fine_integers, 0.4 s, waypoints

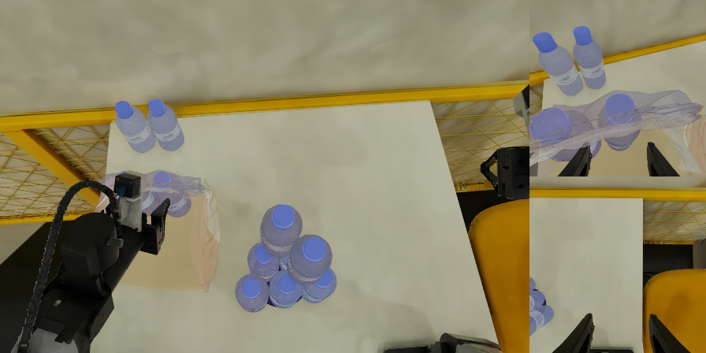R 273 -353 307, 46 0 -89, 0 -100 0, 51. L 315 201 155, 82 -28 -50, -32 -95 -1, 51. Camera 68 14 821, 39 -3 -92, -7 -100 0
27291,-35327,30676,30481,15,7478,5136,31534,20105,15515,25524,-4271,14847,5116

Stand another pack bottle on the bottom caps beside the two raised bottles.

27289,-35337,30663,30476,-6,7469,5180,34379,18852,15512,25193,-4268,15092,5186
